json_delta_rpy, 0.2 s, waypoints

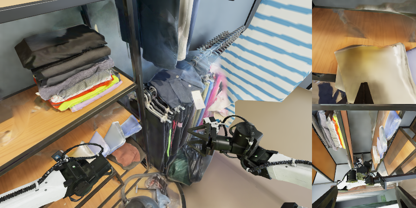R 268 -90 216, 31 94 -15, -7 -14 -99, 90. L 204 394 98, 52 60 -60, 77 -63 3, 0. Camera -4 51 727, 66 -1 -75, -2 -100 0

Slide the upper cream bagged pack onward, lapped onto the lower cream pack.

{"right": {"rotation": {"roll": 0.0, "pitch": 0.1, "yaw": 0.0}, "grip": 0.97}, "left": {"position": {"x": -0.8, "y": 7.5, "z": 10.1}, "rotation": {"roll": 4.1, "pitch": 0.0, "yaw": -2.0}}}
